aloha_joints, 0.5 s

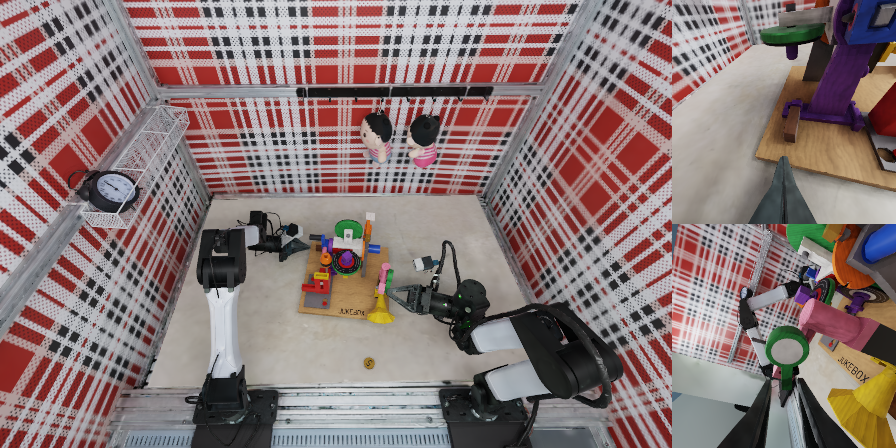R joints 16 83 9 73 -58 66, 227 -90 174, 27 96 -1, 37 -11 -92, 29. L joints 2 140 93 -26 68 78, 476 158 35, 13 -93 -35, -99 -10 -10, 0. Camera -126 56 880, 64 0 -77, -1 -100 0
[0.027, 2.440, 1.627, -0.462, 1.195, 1.370, 0.00, 0.277, 1.454, 0.163, 1.279, -1.016, 1.158, 0.31]

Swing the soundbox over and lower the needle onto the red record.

[0.027, 2.440, 1.627, -0.462, 1.195, 1.370, 0.00, 0.287, 1.477, 0.171, 1.305, -0.996, 1.156, 0.32]
